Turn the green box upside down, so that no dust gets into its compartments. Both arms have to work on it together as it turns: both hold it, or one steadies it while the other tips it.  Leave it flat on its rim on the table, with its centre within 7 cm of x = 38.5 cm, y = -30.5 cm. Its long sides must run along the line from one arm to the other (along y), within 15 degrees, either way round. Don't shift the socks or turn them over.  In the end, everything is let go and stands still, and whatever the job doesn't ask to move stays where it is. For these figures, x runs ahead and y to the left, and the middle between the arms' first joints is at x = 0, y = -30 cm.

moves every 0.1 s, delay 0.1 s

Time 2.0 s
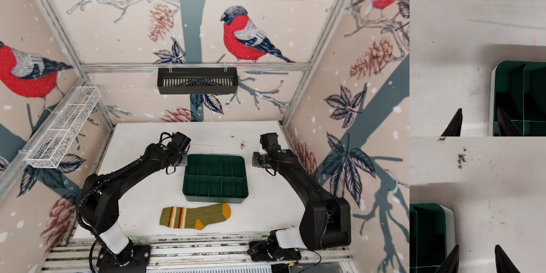C549 R563689369502588547599503490041 L469689371502587549600497503041

R488507490484495505500 L520509488482502498500
R489507490486496504500 L517509488484502499500
R491506490486496504500 L513508487485502500500
R492505491488496503500 L511507488486502500500
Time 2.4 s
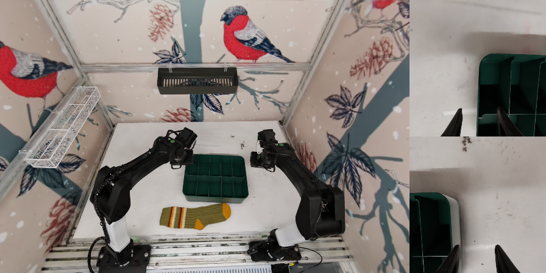C549 R561691368498593537600505492041 L475691371505592538600494501041

R492504492489495503500 L509506489488502500500
R493503491489496503500 L508506489489502500500
R494503492490496503500 L507506489489502500500
R494503492490496502500 L507505491489502500500
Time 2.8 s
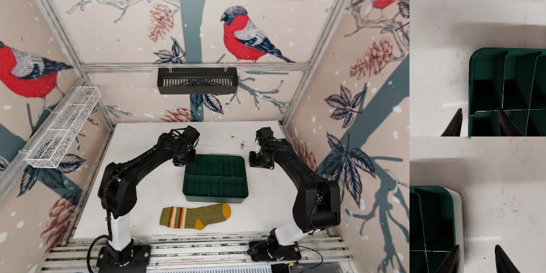C549 R559692368494596528600507495041 L478693370509596528600491499041

R495503491490496502500 L507505492490502500500
R496502492492497502500 L503504491492501501500
R498500492494498502500 L499503491494501502500
R498500492495498501500 L497501492495500502500
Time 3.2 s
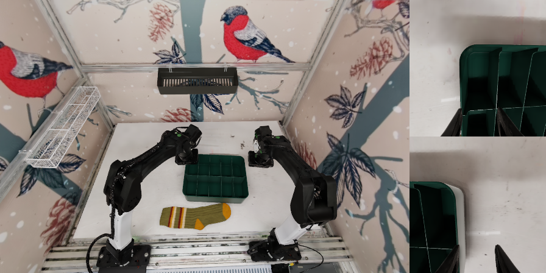C549 R558693367493597523600508496041 L481693369511597523599489499041

R498499494496498501500 L498501494496500502500
R498499495497498501500 L498500495497500502500
R499499496 L498501495497500502500
R499500496 L498502495497500502500
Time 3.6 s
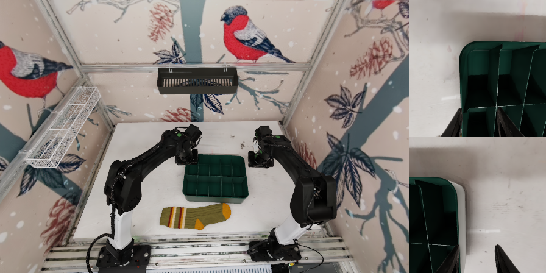C549 R558693366492598521600509498041 L481693369510597522599490499041

R499500498 L499502496
L500501498
hold
hold
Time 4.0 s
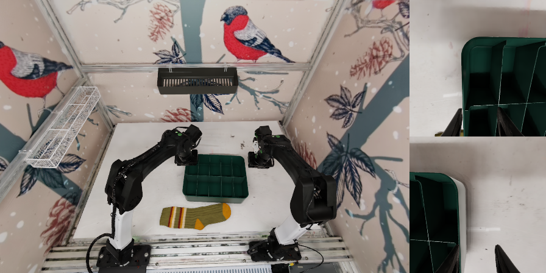C549 R558693365492598519600509498041 L480694368509598519600491499041

hold
R493501503 L495500503
R486501506500501500500 L490501506
R481506508 L484506508500501500500
R478510509 L481510510
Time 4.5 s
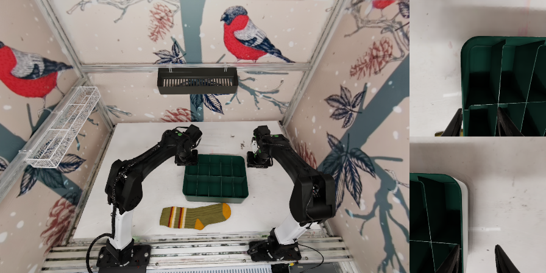C549 R555693366491598518600509499041 L480694368509598519600491499041

R486518508501504499500 L484520510
R493524510502504499500 L491527508
R498534510502504499500 L498537508
R500544509501503499500 L501544509
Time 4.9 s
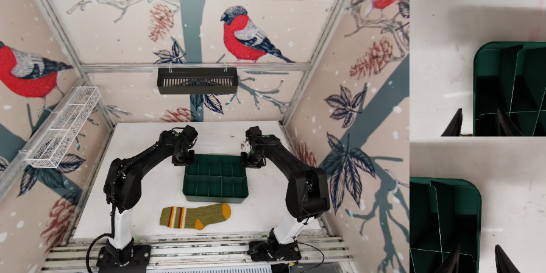C549 R550698368490598518599510499041 L476699369509598518600492499041

R500535507501503499500 L501536509
R500525507503502499490 L500527508502501499489
R499517508504502499490 L501519509503501498489
R500514506503502499480 L499514507503501499480
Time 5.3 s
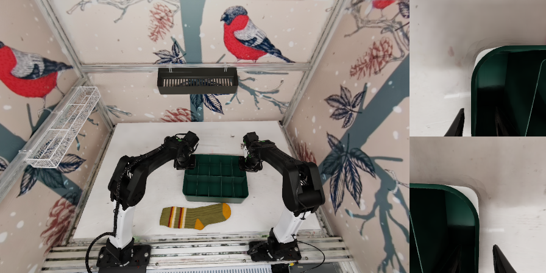C549 R549708369490598517599510498034 L477709371508598518600492498034

R500513503502502498485 L498512505502501500486
R501510500501502498477 L496510503501501500477
R502507499501502498484 L496508502500500500483
R500506498 L498507502500500499495
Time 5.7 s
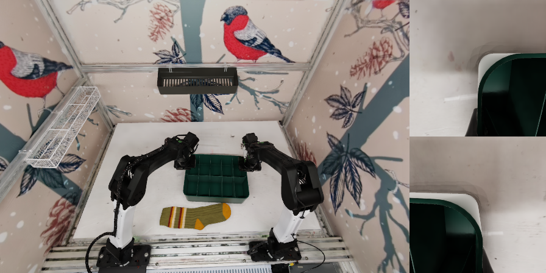C549 R550710371492598519600508497004 L477710372508598519600492498004

R498506497 L499507502
R498506497 L499507502
R499506497 L499507501
R498499497 L500501501501500499498
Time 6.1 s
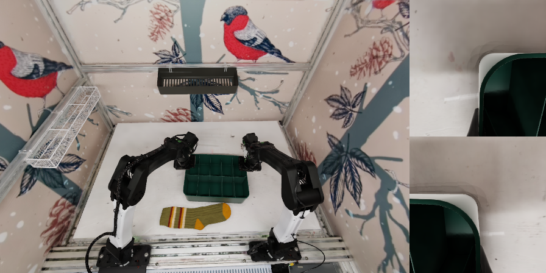C549 R550710371492598520600509496003 L476711372508598519600492497003

R498493497501500500498 L500495501502500499498
R498472500507499499498 L499474503508500499498
R496451503513499499498 L498453506514499498498
R493436512521499499498 L493437514522499498498
R490427522528498499498 L490427522529498499498
R486431534531497499499 L486430532532497499498
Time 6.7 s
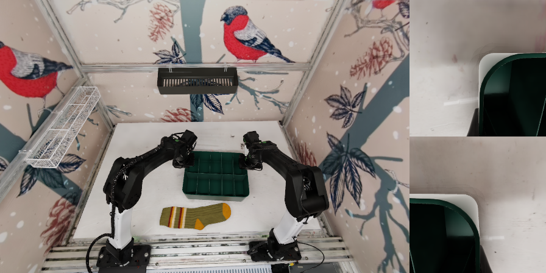C549 R549701371493596529600509497003 L476703373510596527599491496003

R484437544532497498499 L485436541534497499498
R482441553533497498499 L483441551535497499498
R480440560535497498499 L482440558537497499498
R479443561534497498499 L481441559536497499498
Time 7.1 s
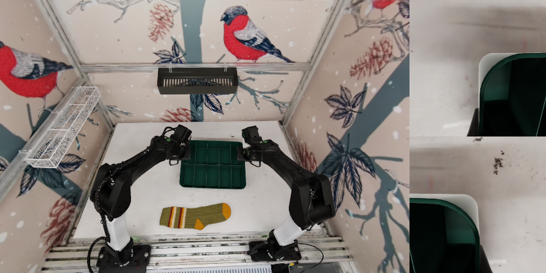C549 R545689381493586550600509500003 L472691381510587549599491495003

R477447561533497499499 L480444557535497499498
R478452555530496499499 L481448550532497500498
R478453554530496499499 L482449549532497500498
R478451556532497499499 L482447551534497500498
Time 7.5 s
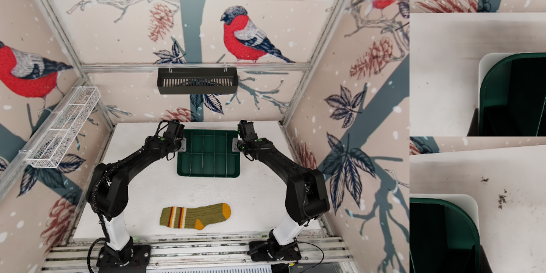C549 R540683394492574567600508503003 L466685395510575566599492495003

R480452552530497499499 L484448548532498500498
R481452552532497499499 L484449550534498500498
R482452553533498498499 L486450552535498499498
R485455546530498497499 L489454545532498499498
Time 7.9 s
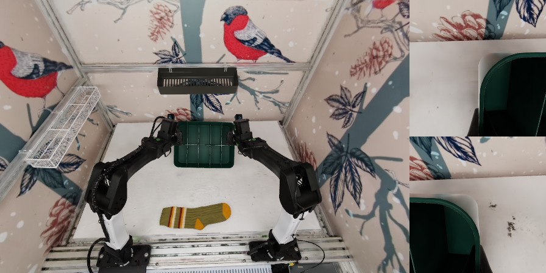C549 R534680407490560580599508506003 L461681406508561579600494495003

R483454545532498498499 L487452544534498499498
R483450545535499498499 L486449544538498499498
R482454544539498498499 L486452542542498499498
R482459540541498498499 L486456539544498499498
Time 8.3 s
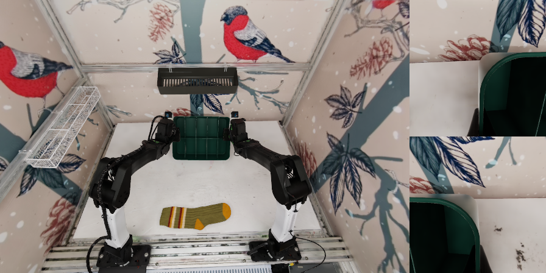C549 R530680418489543589599507509003 L456680416507545589600495495003

R486463528542499498499 L490459527545498500498
R489464517544499499499 L493458518546499501498
R493472506540499500499 L495464507542498501498
R495483499535499500499 L496475499537498501498
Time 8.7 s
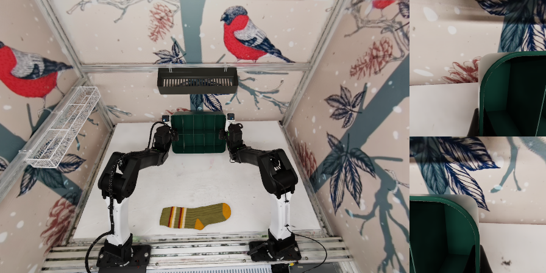C549 R526680427487516598599504512003 L453682424506517598600496494003

R497495496526500499499 L497486495528498501498
R497505495517500499499 L497497495519498501498
R498509494510500499499 L498500494512498501498
R498513493505500499499 L498503493508498501498
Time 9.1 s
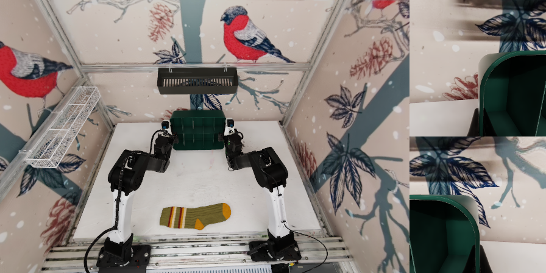C549 R526681427487492599599502513003 L452683425506494600600498494003

R498512494502500499533 L499503494505498501532
R498511496500500499533 L499502496503498501532
R499508498500500499520 L499500497502498501522
R502497500 L498491497503498501500
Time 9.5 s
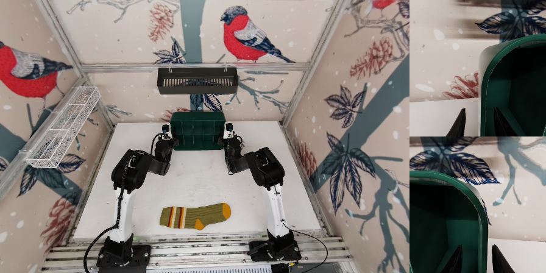C549 R525686425486492599599500514034 L452686424505492600600499494034

R503493500503501501500 L498488498504498500500
R503493500503501501500 L499489498504499500500
R505485489495501500500 L498480487496499501505
R507478479487501499500 L496473477488499501505
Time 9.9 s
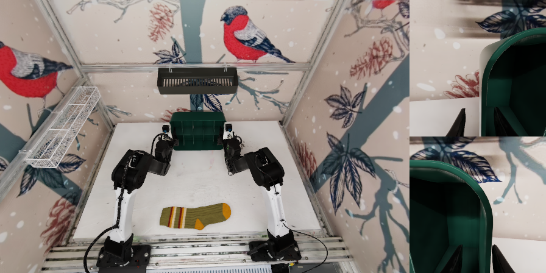C549 R525686425486493599599499514034 L452687423505493600600499495035

R508471473481501499500 L496466472481500501500
R505458475480501500500 L497458475480500500500
R504470480479501500500 L496475481477499500500
R504494484475501498500 L496502484473499501500
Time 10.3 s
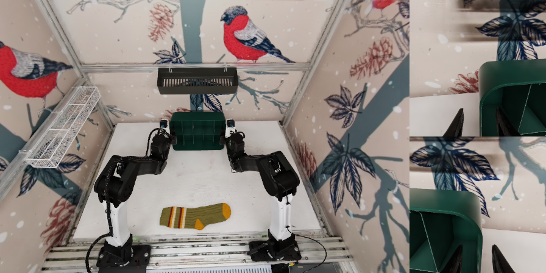C549 R526675417485510598599499515034 L452672414505507600600500495038

R504508488476502498500 L497516489474499502500
R504508490475502498500 L498514491474499502500
R504501489475502498500 L499504491474499501500
R503494491476501499500 L499496493475500500500
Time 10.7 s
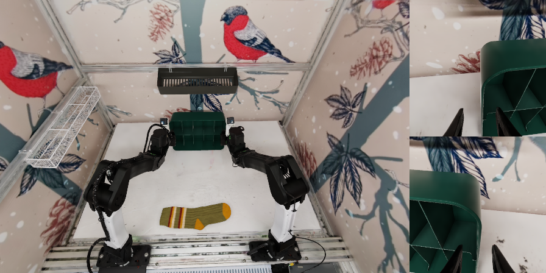C549 R527681415487533593599498515034 L451680412504531595600502496038

R503494492477501499500 L499495492475500499500
R503496491481501500500 L498499491480500499500
R503499491487501500500 L497502490486500499500
R503501491492501501500 L497504491490500499500
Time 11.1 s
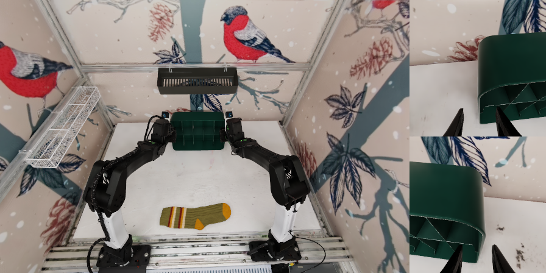C549 R526680414487552585599498516034 L452679412503550586600502495038

R503499494495501501500 L497500494494499498500
R502493497 L498493498498499497500
R502490499 L499489500500499497500
R501488501 L499488501
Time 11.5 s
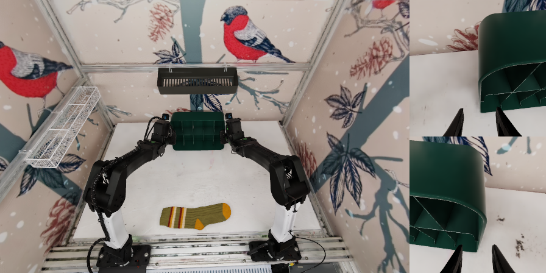C549 R527683412488557582599498516034 L452682410503555583600501495038

R501487501502501502500 L499489501
R501489501 L498491501
R501491500 L498492500
R501492500 L498493500
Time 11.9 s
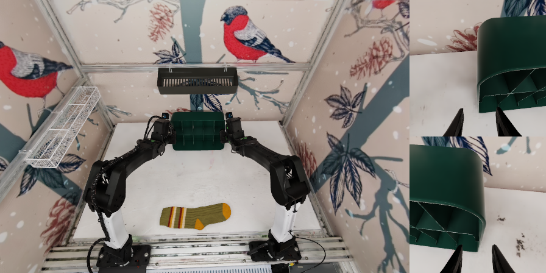C549 R526681412488557581599500515034 L452681410504556583600500495038

R501492501 L498494501
R501495501 L499496501
R501498501
hold
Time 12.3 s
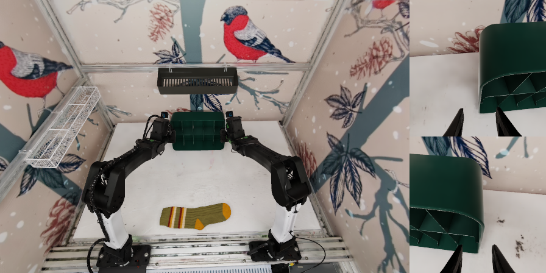C549 R526679412488555582599500515034 L451679410504555584600499496038

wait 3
R500508512493500499500 L502507514493501501500
R499515524486501498500 L504513527486501501500
R499518524486501498500 L503518525485501501500
R499535514485500497486 L501538513484501503482
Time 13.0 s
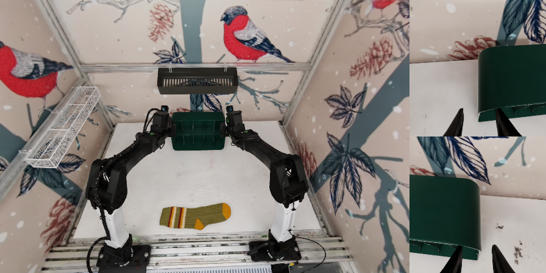C549 R526673418488555582599501514034 L452673417505554584600498496038

R499548502484499496486 L500550501483501503482
R498541501487499497473 L501543500486501503470
R498531501491499498480 L501533500490501502480
R499524499493500499495 L500526498493500501494
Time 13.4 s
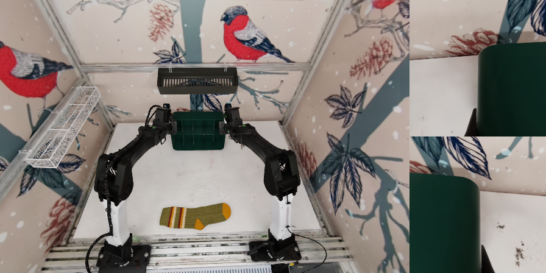C549 R526678421489562577599500513004 L452678420504561579600500495006

R499524499494499499500 L500527496492500500500
R499524499494499499500 L501527496492500500500
R499524499494499499500 L500527496492500499500
R499517487502499499498 L501520485501500500497
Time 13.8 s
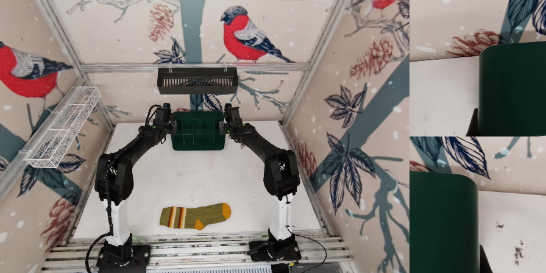C549 R526678421490563577599500513003 L452677420503561579600501495004

R499510475511499499498 L501513472509500500497
R499507463518499499498 L501511460516500500497
R500504459521499499498 L501507457519500500497
R500507461523499499498 L501511459521500501497
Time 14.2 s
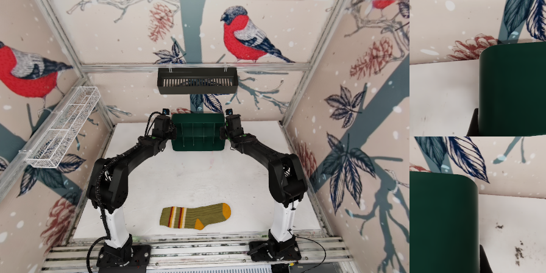C549 R527679415489551585599499513003 L452677413503549587600502496004

R500510463524499499498 L501513462522500501497
R500516463525499499498 L501519463523500501497
R500521463525500499498 L501524463524500501497
R500525466523500499498 L501528466522501501497
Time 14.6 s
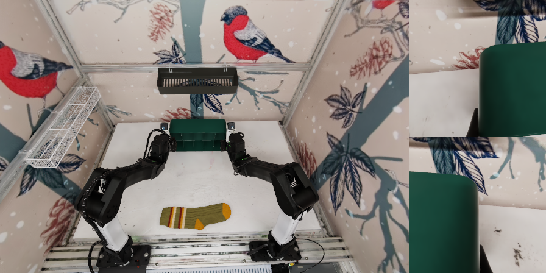C549 R527679403489525596599497512003 L453678401503524597600503497004

R500528469520500498498 L501531469519500501497
R500527475514499498499 L501530476513500502497
R501526479509499498499 L500528479508500502498
R500523484502499498523 L499525485501500502521
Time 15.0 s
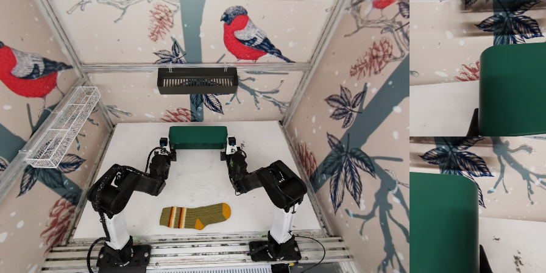C549 R527682396490500599599495510003 L453681394502499600600504498004

R500521489498499498523 L499523489497500502522
R500515492497499499515 L500518492496500502516
R499501494 L500503494
R499498494 L500498494
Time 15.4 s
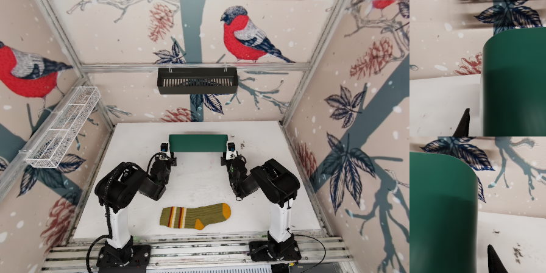C549 R528688394489502599599493511024 L453688392503502600600505497024

R499498494 L500498494
R502493489501505496518 L499494488502496506518
R504488484501509492518 L498488483502491510518
R505491476501508484527 L497491475501492517528
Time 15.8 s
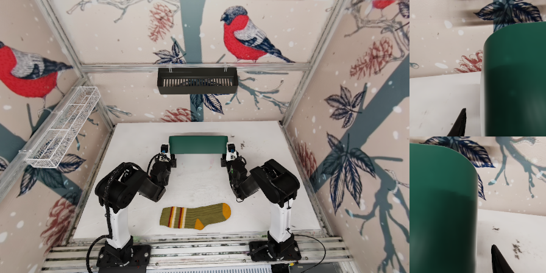C549 R528690392489504599599491511037 L453690390502504600600508498037

R509493472501507478519 L492492471500494522519
R514500470499505474528 L487498469499495526528
R515502470499504473519 L486501469498497528519
R514502470499502472524 L489502470498498528525
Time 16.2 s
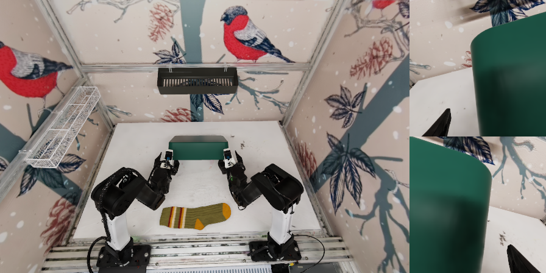C549 R529693383493508599595470509074 L452692381498508600596529500073

R512502471499501472515 L490501471499499528516
R508504474499500472508 L494504474498500528508
R504508476499499472500 L497506476498501527500
R502510479499499473500 L499508479498501527500
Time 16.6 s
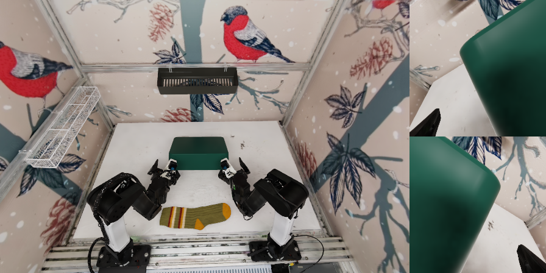C549 R532698373494515599582445513093 L450698371498515599584555494093

R501511481498498473500 L499510481497501527500
R501512485497498474500 L499510485496502526500
R502514487495498474500 L498512487495502525500
R502516489492499477500 L498514489492502522500
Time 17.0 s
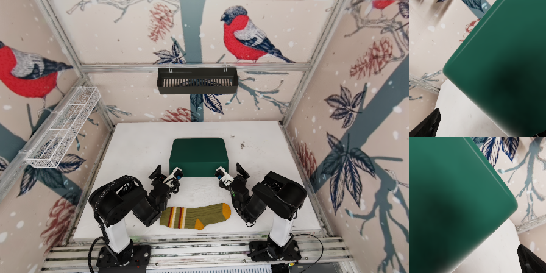C549 R532703366493520598564426520093 L451703365498520598566574486093

R502517490490499480500 L498515489490501519500
R503515490487500487500 L498513490487500513500
R503513491485501492500 L498511491486499507500
R502511491483503499500 L498509491484497500500
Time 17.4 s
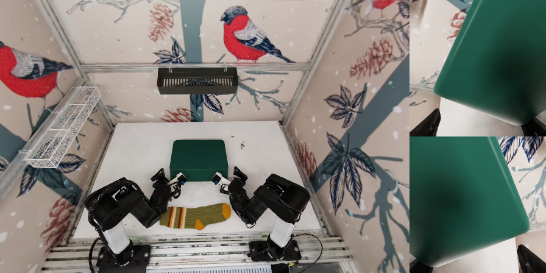C549 R532708363495531595549418530093 L452708361498532595552581474093

R500511490481504505500 L500510490482495494500
R501510485482506511500 L500508486483493489500
R503508481483508514500 L499507482484491485500
R504503475489509514500 L497502476490491485500
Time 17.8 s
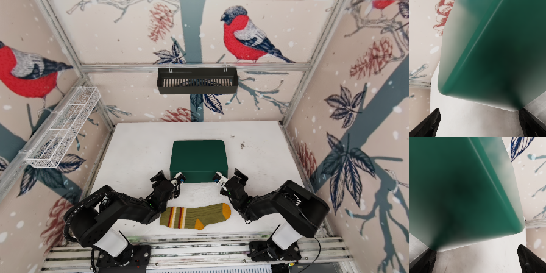C549 R533710360496546589554426540093 L451710358496545589558574465093

R504498473494508512500 L496498473495492487500
R506499475497507509500 L495498474497493491500
R516501479497507503500 L486500478498494496500
R520502484498506500500 L481500484498494500500
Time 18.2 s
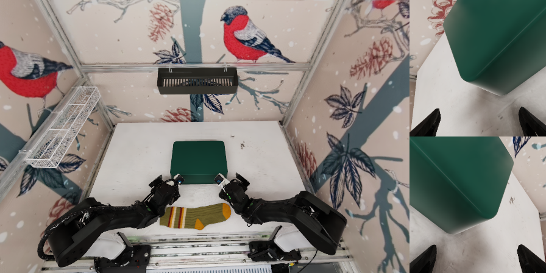C549 R531708353493550586565437542093 L453708351500550587569562464093

R517500489499505498500 L482500489499495502500
R520496492499504498500 L480495493499496502500
R523493495499503497500 L476492494499496503500
R520494496499502497500 L479494495499497503500
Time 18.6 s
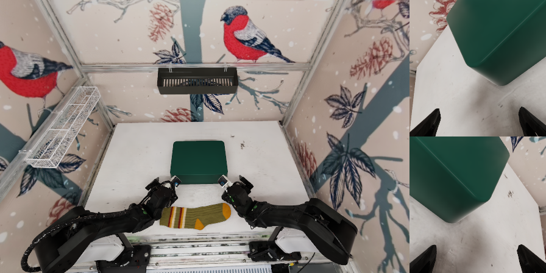C549 R535707350494550586568439540093 L450707348499550587572561466093

R514500496498501496500 L486499496499498504500
R508507495496500495500 L492507495497500505500
R506508495496500495500 L493508496497500505500
R506506496497500496500 L494506497497500504500
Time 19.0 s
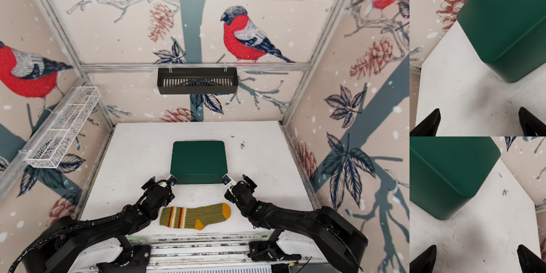C549 R538705350495550587569439539093 L447704348498549587573561468093

R505504497498500497500 L494505497498499503500
R504502498 L495504498498499503500
R503501499 L496502499
R502501500 L497500500
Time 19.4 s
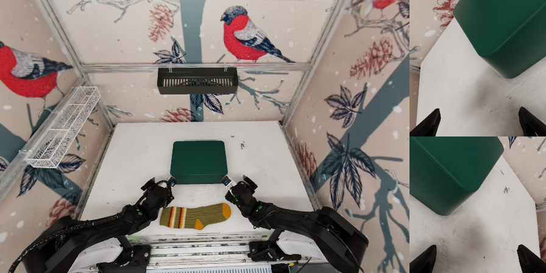C549 R539706349496551586567438540093 L446706347497551586571562466093

L498499500
L499498501
L499498501
L500498501
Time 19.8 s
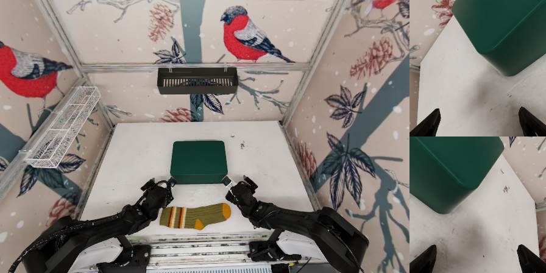C549 R539706349496552586567437540093 L445706347496552586570562466093

L500498501
L500498501
L500498501
L500498501
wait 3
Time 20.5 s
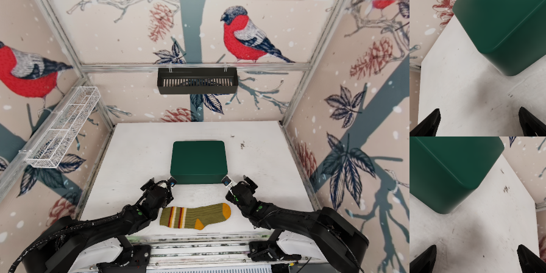C549 R539706349496552586567437540093 L445706347496551586570563466093

hold
hold
hold
hold
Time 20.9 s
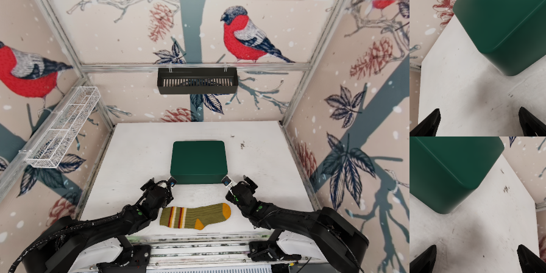C549 R539706349496552586567437540093 L445706347495551586570563466093

hold
hold
hold
hold
